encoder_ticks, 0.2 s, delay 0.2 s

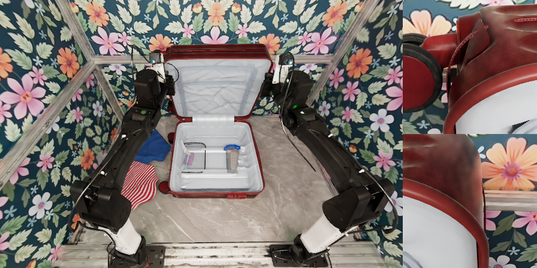R joints 14 100 102 -4 10 0, 541 -201 441, 100 7 -3, 7 -100 0, 9. L joints -14 100 104 -3 -8 0, 544 196 449, 100 -9 -1, -9 -100 -2, 11. Camera -47 62 805, 63 0 -77, -1 -100 0
2213,3182,3212,2007,2167,2047,9,1891,3189,3232,2012,1956,2053,11

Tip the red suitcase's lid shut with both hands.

2236,3034,2946,2185,2185,2035,6,1868,3044,2963,2183,1926,2057,8
